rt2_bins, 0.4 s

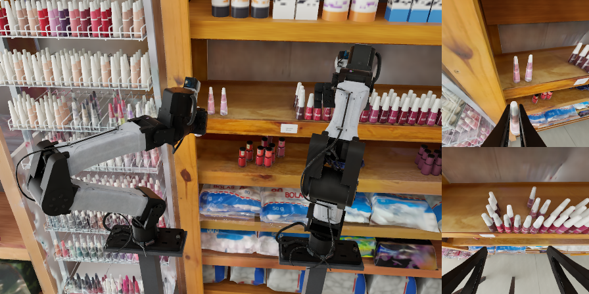R 278 -268 319, 85 3 -53, 2 -100 -2, 95. L 255 120 269, 96 -16 -23, -17 -98 -3, 15. Camera -695 -38 749, 85 8 -53, 9 -100 0

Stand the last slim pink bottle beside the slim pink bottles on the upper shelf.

0 128 128 128 128 128 128 0 137 96 145 128 129 126 253
